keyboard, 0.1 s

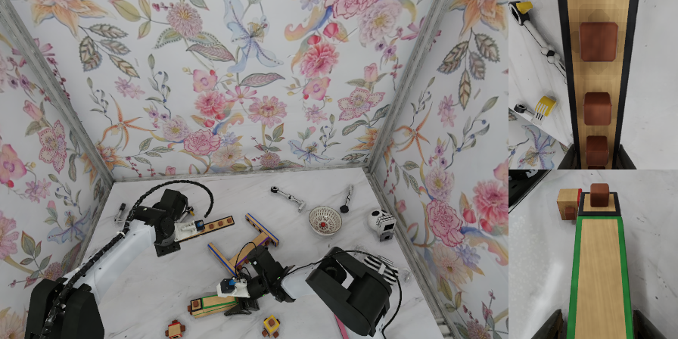R -104 849 267, -84 50 -21, -24 1 97, 57. L -292 744 415, -26 91 32, 35 40 -85, 31. Camera 866, -2 72 70, 100 2 0

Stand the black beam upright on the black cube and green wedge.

R> r1 x40 L> x31
